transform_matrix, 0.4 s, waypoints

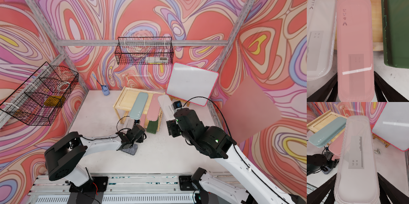R 233 -165 293, 71 21 -67, 30 -95 1, 69. L 290 54 24, 60 -11 -79, -19 -98 0, 69. Camera -50 -59 795, 63 0 -77, -1 -100 0
right matrix: 0.641 0.297 0.708 0.233 0.209 -0.955 0.211 -0.165 0.738 0.013 -0.674 0.293; gripper: 0.069
left matrix: 0.776 -0.186 0.603 0.290 -0.149 -0.982 -0.112 0.054 0.613 -0.003 -0.790 0.024; gripper: 0.069

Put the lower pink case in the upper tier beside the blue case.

right gripper: 0.029
left matrix: 0.776 -0.186 0.602 0.282 -0.149 -0.983 -0.112 0.057 0.613 -0.003 -0.790 0.038; gripper: 0.028
